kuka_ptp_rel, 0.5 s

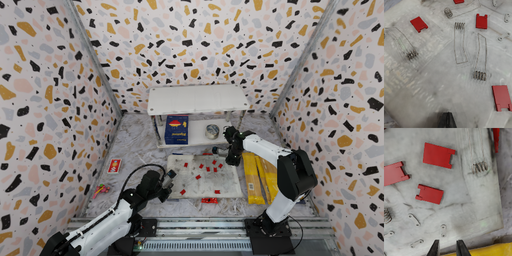R joints 24 101 71 -56 0 -47, 302 -169 77, 8 3 -100, 94 -33 6, 18. L joints -32 43 10 -12 12 12, 179 148 59, 48 -55 -69, -75 -66 0, 0. Camera -127 57 864, 65 -2 -76, -1 -100 1

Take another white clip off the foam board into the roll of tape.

R: PTP_REL {A1 -0.07, A2 5.06, A3 0.04, A4 0.18, A5 -0.13, A6 -0.03}
R: GRIP(1.7)
L: PTP_REL {A1 -0.01, A2 -0.04, A3 0.05, A4 -0.08, A5 -0.01, A6 -0.01}
